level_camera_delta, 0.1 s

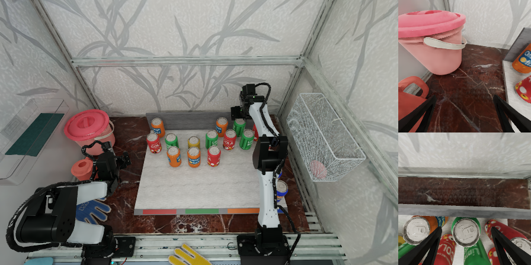R 222 724 722, -2 85 52, 100 0 4, 85. L -417 766 498, -31 42 85, 94 1 34, 95. Camera 877, -1 77 64, 100 1 0

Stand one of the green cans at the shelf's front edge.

R502535499494500500499 L521471509501508500500
